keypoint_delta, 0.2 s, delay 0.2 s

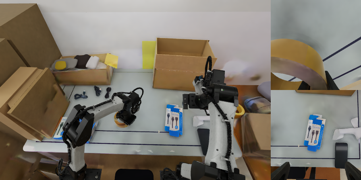R 277 546 393, 0 87 49, 100 2 -3, 94. L -58 784 421, 4 100 3, 78 -1 -63, 23. Camera 850, -1 75 66, 100 1 0

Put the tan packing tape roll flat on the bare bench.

L542497537469500502511499481
